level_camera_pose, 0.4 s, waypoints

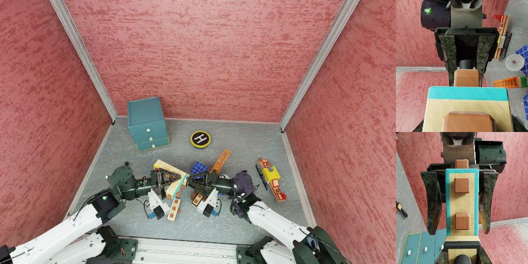R -25 614 275, -99 -9 12, 10 -99 9, 31. L -72 613 271, 96 13 23, -11 99 -10, 61. Camera 896, 1 77 64, 100 -1 0
R494654319401491512510401509031 L482653318596513523489599490061

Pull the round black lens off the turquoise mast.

R494654319401491512510401508000 L482653318596513523489599490021
